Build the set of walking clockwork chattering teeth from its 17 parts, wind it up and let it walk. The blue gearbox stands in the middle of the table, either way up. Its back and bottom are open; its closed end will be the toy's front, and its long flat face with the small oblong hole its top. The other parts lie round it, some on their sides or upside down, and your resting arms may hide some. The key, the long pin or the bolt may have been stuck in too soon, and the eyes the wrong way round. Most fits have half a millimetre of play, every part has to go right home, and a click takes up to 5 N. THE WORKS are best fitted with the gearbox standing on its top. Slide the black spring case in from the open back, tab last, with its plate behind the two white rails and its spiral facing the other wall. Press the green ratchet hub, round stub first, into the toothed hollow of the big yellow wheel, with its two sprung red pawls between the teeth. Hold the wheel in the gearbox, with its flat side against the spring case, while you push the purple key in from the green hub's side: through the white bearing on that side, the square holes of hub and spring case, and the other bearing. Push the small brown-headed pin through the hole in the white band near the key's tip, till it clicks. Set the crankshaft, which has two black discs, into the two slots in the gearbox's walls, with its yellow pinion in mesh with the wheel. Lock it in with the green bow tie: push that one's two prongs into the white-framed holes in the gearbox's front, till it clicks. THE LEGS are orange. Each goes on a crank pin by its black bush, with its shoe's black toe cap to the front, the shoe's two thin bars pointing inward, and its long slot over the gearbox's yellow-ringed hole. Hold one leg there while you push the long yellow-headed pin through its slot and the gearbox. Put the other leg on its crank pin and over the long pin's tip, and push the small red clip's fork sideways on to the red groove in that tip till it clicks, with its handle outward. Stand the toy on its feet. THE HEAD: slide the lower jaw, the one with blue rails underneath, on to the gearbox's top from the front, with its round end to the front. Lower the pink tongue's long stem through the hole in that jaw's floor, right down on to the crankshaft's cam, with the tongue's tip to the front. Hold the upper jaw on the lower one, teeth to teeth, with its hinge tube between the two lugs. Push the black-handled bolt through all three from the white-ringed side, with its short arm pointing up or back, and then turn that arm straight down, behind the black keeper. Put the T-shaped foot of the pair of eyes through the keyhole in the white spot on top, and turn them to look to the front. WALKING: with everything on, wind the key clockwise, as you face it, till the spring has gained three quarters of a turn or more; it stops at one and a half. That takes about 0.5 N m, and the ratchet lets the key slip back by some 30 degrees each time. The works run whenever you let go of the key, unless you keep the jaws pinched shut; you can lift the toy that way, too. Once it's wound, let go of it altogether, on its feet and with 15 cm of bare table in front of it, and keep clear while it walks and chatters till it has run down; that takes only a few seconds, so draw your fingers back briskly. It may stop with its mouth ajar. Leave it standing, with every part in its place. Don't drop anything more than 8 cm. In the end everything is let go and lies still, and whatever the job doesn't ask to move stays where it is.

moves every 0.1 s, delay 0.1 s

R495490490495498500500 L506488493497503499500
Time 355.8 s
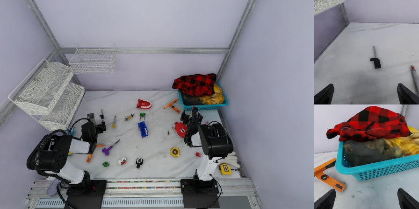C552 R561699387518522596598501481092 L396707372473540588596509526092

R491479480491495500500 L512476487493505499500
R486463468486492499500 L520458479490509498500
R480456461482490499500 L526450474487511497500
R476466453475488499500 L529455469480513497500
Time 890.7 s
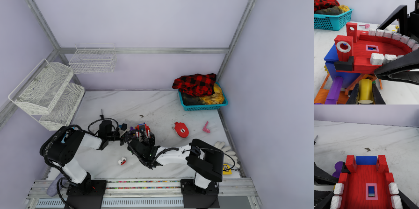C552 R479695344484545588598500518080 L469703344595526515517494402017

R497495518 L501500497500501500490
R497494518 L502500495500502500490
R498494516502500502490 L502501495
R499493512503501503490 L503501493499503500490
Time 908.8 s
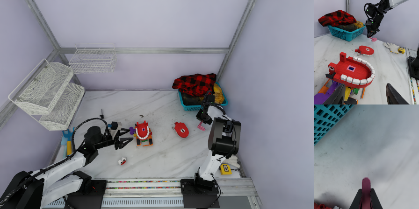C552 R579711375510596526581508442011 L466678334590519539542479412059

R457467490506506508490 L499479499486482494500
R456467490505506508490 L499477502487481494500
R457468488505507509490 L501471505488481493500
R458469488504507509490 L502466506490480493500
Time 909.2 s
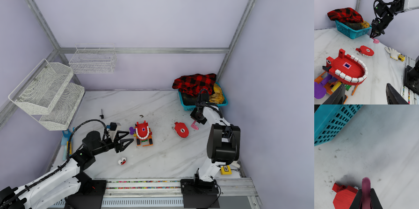C552 R566703373504595530578516440011 L467674330585522548553465422059

R458469487504507510490 L502465508491480492500
R458469487504506510490 L501466508491479492500
R458468488504506510490 L501468509491479492500
R458467489504506510490 L502467510492478492500
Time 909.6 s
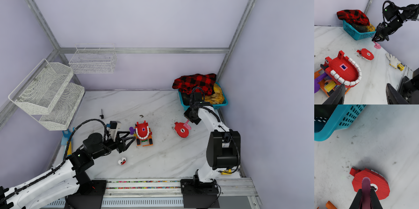C552 R553696370498594533575524438011 L469668328578525557561455435059

R459465490504506510490 L503467511493478491500
R459462492504507511490 L505470512492478491500
R459459493505507511490 L505472513492478491500
R458459492504507511490 L506472513492478491500
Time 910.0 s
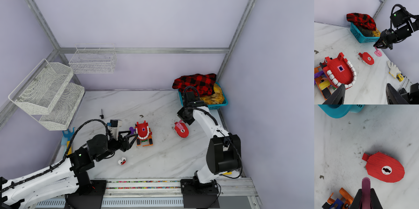C552 R540691367491594534570530436011 L472662328570528566569448450059

R459460491504506511490 L507471513493478490500
R459461490503506512490 L509473513493479490500
R460461490502506512490 L509475514493479490500
R460460490502506512490 L511478514493480490500
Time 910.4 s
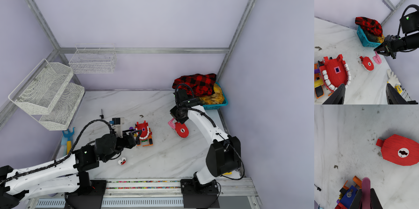C552 R527683365484592535565537434011 L477658330559531574573441467059

R459459490502506512490 L512480514493480490500
R460462489501505512490 L514482514493481491500
R460465489499505512490 L514486515493482491500
R464469490498505511490 L513489514494484492500
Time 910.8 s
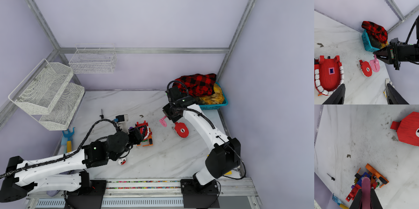C552 R514673362476590537559544433011 L482655333548535580574435484059

R468475492497505510490 L511491512496486493500
R474480492497504508490 L510492510497489494500
R478482493498504507490 L506490507499492495500
R481482494499503506490 L503489505500494496500
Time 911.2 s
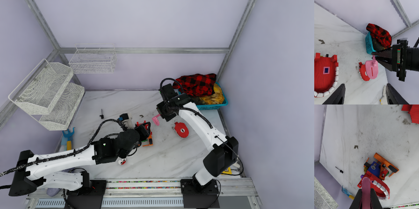C552 R505668360469588536554547430011 L486655336541538583573431496059

R484483495499502505490 L501489503501496497500
R487484496500502504490 L501489503502497497500
R488486497500501504490 L502490503502497497500
R489486496500501504490 L502490503502498497500
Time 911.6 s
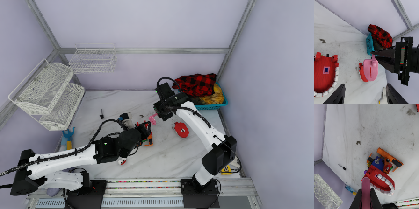C552 R501665359467588535551548428011 L486655337539539584572431499059

R488486497500501504490 L503490502502498498500
R488485497500501504490 L502492502
R490487497501500503490 L502495501
R493488498
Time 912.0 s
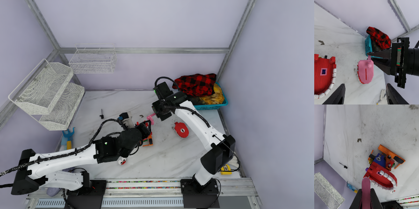C552 R499664359466588534549548427011 L487653337538537585571430499059

R495490498
R496490499
R496490499
R496490499
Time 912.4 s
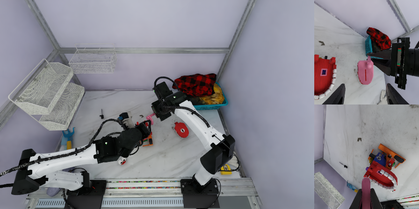C552 R498664359466588534549548427011 L487653337537537585571430499059

R496491499
R498494499
R499497499
hold
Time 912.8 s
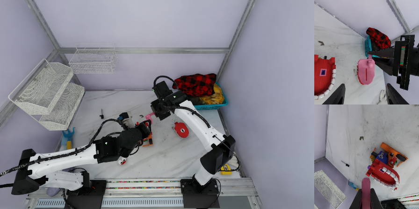C552 R497662359464587535549549428011 L487652337538536585571429499059

hold
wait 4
L502502505500501498490
L504504510500501496490
L506507515500502496494
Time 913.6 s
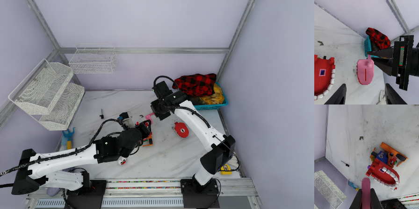C552 R497662358464587535549549428011 L487652337538536585570428499053

L506511516
L505513512500502500500
L505514508
L504514507500502502500
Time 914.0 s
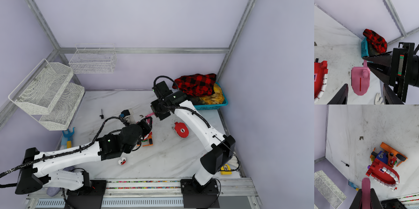C552 R497662358464587535549549428011 L489652342540533586566425498050

L502514509499502503500
L501514508499502503500
L501514507499502503500
L502512507500502503500
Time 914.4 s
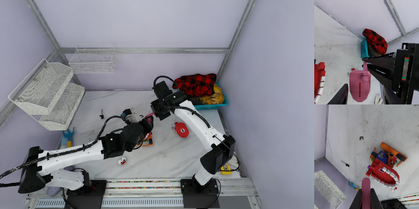C552 R497662358464587535549549428011 L491653344540533585566425498050

L501512507500502503500
L501511505499502503500
L500510503
L499509502
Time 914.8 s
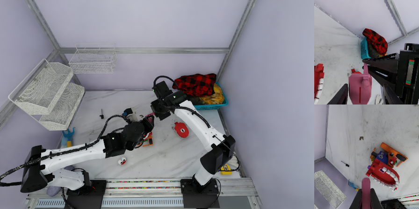C552 R497662358464587535549549428011 L491654345540533585566425498050

L498508502
L498508502
L498507501
L499507500
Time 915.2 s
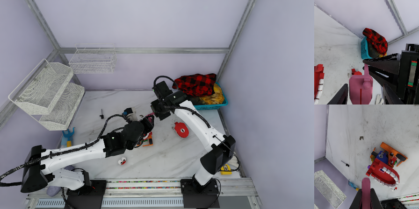C552 R497662358464587535549549428011 L491654346541534585566425498050

L499506499
L499504500
hold
hold
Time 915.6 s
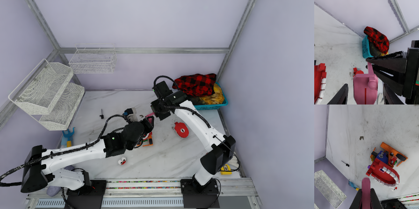C552 R497662358464587535549549428011 L491656346541535584568426497050

hold
hold
L500499500501499499460
L500499500501499499460
L500499500500499500468
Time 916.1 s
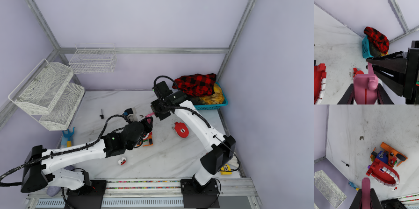C552 R497662358464587535549549428011 L491656346541535584567426497032

L499499500500500500469
L499499500500500500469
L500499500500500500469
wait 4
R500500500500501500516
R500500500500501500516
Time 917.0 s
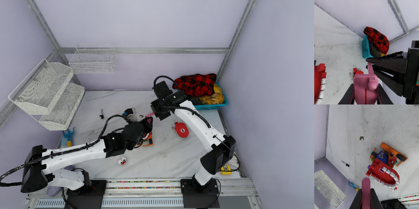C552 R497662358464587535549549428012 L491656346541534584567426497031

R500500500500500500513
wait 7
R504491496
R508481492
R514473486502498499500
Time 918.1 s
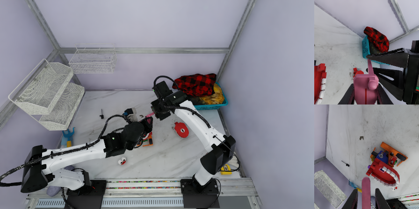C552 R497661358464587535548549428026 L491656346541535584568426497031

R518468480505497498500
R522473473509493494500
R523477470512490491500
R522485470515488488500 L498498500497500503490
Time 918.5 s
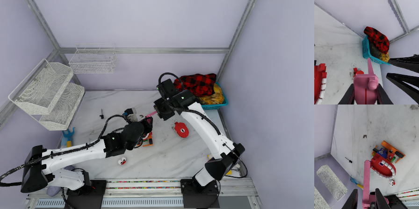C552 R501650352462583540550555434026 L491656346541535584568426497031

R521494472516487486500 L495496499493501507490
R519500476518487485500 L493497499489502512490
R516499480520488485500 L491503498485503516490
R513497484522488486500 L489515496481504520490
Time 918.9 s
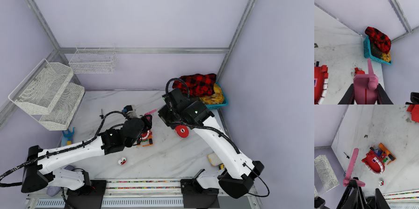C552 R507646340463579548564560452026 L490652346539540583571430500031

R510494488524489486500 L488524493478505523490
R509496490525490487500 L486528491477505524490
R508497491525491487500 L485529490476505524490
R507498492526492487500 L483530489476505524490
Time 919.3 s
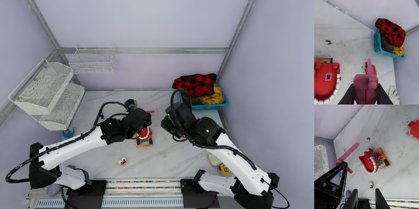C552 R510644331462572559576560476026 L488652347533559574583444508031

R506497493527493488500 L482531488476505524490
R504498493527494488500 L481533487477505525490
R504499494527496488500 L480533486477506525490
R502500495528498488500 L480534487477506525490
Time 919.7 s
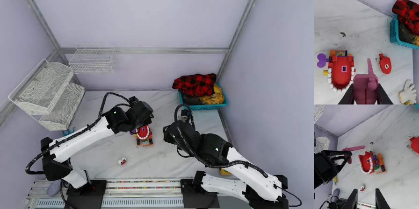C552 R511645324460560569584555501026 L486657347521577560592464514031

R501502496529499489500 L479534487477506525490
R500505496529501489500 L480536487479506523490
R499505496529503490500 L481537486481505520490
R496509497530505490500 L483538487485504515490
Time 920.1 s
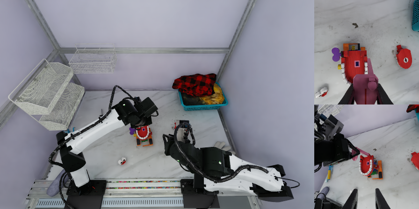C552 R510648317457545578587544523026 L483665347507589545598485515031

R494513497530506491500 L488536491490503510490
R492518497530508492500 L491528493493502507490
R488519497529509493500 L493520494495501505490
R492510500522509496500 L496510496497501503490
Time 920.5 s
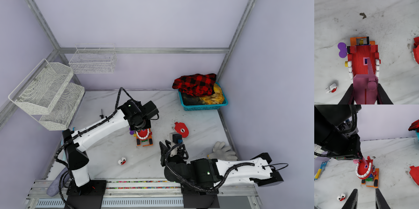C552 R506657314458528586590525536026 L480673345499593537599495514031

R489511502519510498500 L496509496497501503490
R486515503517510499500 L495509495497501503490
R482525501517509497500 L495509495496501503490
R480528501514508497500 L495508495497500503490
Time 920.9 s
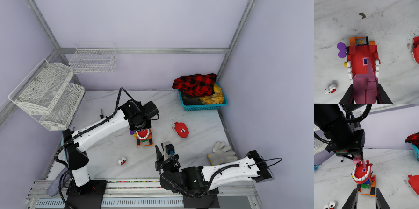C552 R502665313463514592593511535026 L480674345499593537599495513031

R480520503511508501500 L496505497498500502490
R483517504508507503500 L496504497
R487514505506507505500 L497503498
R492510506504506506500 L498501498
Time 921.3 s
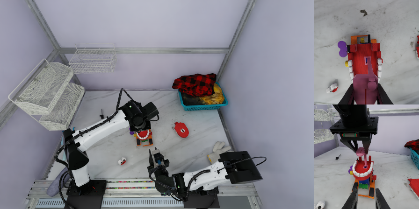C552 R494676313467506594594497533026 L479676344498594535599497513031

R496504507503506508500 L498500499
R499502507502505507500
R500505506501504504500
R500505505501503503500
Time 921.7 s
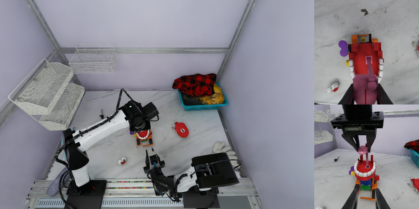C552 R490680314470502595595499530026 L479676344497594535599498513031

R499507505501503502500
R497510505
R497509505
R497506504
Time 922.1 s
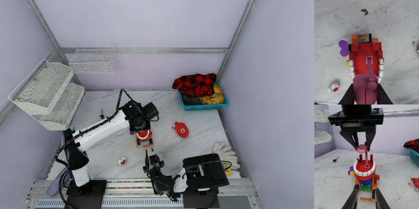C552 R490682315472501596596499528026 L479676344497594535599498513031

R498504503
R498504502
R499503502
R499503502
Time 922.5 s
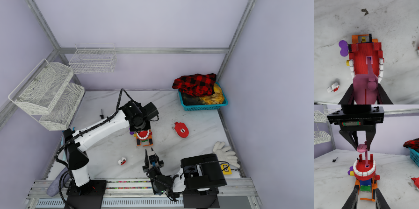C552 R490682315472501596596500528026 L479676344497594535599498513031

R499503502
R499503502
R499503502
hold
hold
